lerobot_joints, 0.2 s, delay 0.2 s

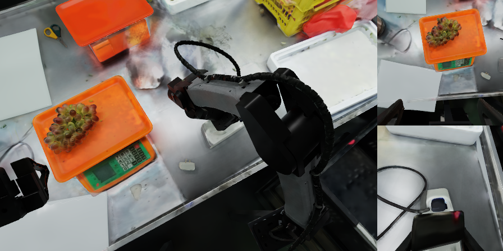R joints 18 126 82 -65 40 108, 344 -210 99, -3 -69 -72, -99 -8 12, 54. L joints 13 76 97 -83 6 12, 274 256 393, 48 0 -88, 0 -100 0, 93. Camera 137 26 729, 33 -14 -93, -39 -92 0
{"right_j1.pos": 18.3, "right_j2.pos": 126.4, "right_j3.pos": 82.1, "right_j4.pos": -64.8, "right_j5.pos": 40.1, "right_j6.pos": 108.3, "right_grip.pos": 58, "left_j1.pos": 13.2, "left_j2.pos": 76.3, "left_j3.pos": 97.3, "left_j4.pos": -83.2, "left_j5.pos": 6.1, "left_j6.pos": 11.9, "left_grip.pos": 100}

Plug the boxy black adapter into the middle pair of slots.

{"right_j1.pos": 18.7, "right_j2.pos": 128.1, "right_j3.pos": 80.3, "right_j4.pos": -61.1, "right_j5.pos": 42.6, "right_j6.pos": 110.2, "right_grip.pos": 13, "left_j1.pos": 13.2, "left_j2.pos": 76.3, "left_j3.pos": 97.3, "left_j4.pos": -83.2, "left_j5.pos": 6.1, "left_j6.pos": 11.9, "left_grip.pos": 100}
